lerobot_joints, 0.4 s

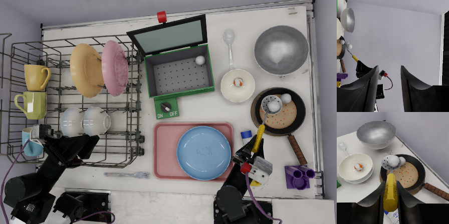R joints 26 35 18 6 56 10, 258 -333 201, 85 -51 -12, -51 -86 0, 16. L joints -22 46 33 15 15 -98, 269 112 339, 80 -60 2, 7 12 99, 33. Camera 288 -206 876, 8 19 -98, 0 -98 -19
{"right_j1.pos": 26.0, "right_j2.pos": 35.2, "right_j3.pos": 17.6, "right_j4.pos": 5.9, "right_j5.pos": 56.2, "right_j6.pos": 9.9, "right_grip.pos": 18, "left_j1.pos": -22.0, "left_j2.pos": 46.4, "left_j3.pos": 33.1, "left_j4.pos": 14.6, "left_j5.pos": 15.1, "left_j6.pos": -98.4, "left_grip.pos": 37}

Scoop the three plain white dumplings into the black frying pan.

{"right_j1.pos": 12.9, "right_j2.pos": 35.7, "right_j3.pos": 19.3, "right_j4.pos": -4.2, "right_j5.pos": 43.2, "right_j6.pos": 14.5, "right_grip.pos": 0, "left_j1.pos": -22.0, "left_j2.pos": 46.4, "left_j3.pos": 33.1, "left_j4.pos": 14.6, "left_j5.pos": 15.1, "left_j6.pos": -98.4, "left_grip.pos": 37}
